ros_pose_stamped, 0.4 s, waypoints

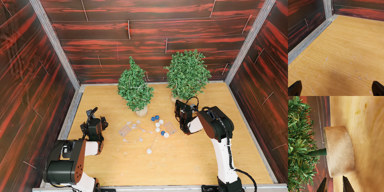R 537 -165 34, 97 8 -23, -23 0 -97, 22. L 377 369 86, 83 41 -37, 42 -91 -5, 91. Camera -122 47 879, 65 1 -76, -1 -100 -3
right_pose: {position: {x: 0.5371, y: -0.1648, z: 0.0339}, orientation: {x: -0.573, y: 0.535, z: -0.417, w: 0.460}}
right_gripper: {position: 0.0224}
left_pose: {position: {x: 0.3769, y: 0.3686, z: 0.0864}, orientation: {x: -0.811, y: -0.165, z: -0.543, w: 0.140}}
left_gripper: {position: 0.0906}

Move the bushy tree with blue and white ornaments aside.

right_pose: {position: {x: 0.6097, y: -0.1533, z: 0.0374}, orientation: {x: -0.467, y: 0.627, z: -0.504, w: 0.367}}
right_gripper: {position: 0.0233}
left_pose: {position: {x: 0.3769, y: 0.3687, z: 0.0864}, orientation: {x: -0.811, y: -0.165, z: -0.543, w: 0.141}}
